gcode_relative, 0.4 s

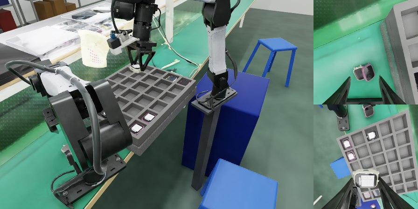R 136 24 234, -5 26 -97, 100 -6 -7, 51. L 174 302 89, 34 -2 -94, -5 -100 0, 60. Camera -402 403 581, 59 -51 -62, -65 -76 0

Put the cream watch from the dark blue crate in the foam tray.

T1 G91 G1 X-32.3 Y80.2 Z-51.6 A-4.0 B-1.1 C12.3 S40.6
T2 G91 G1 X0.0 Y0.0 Z0.0 A0.0 B0.0 C0.0 S58.6
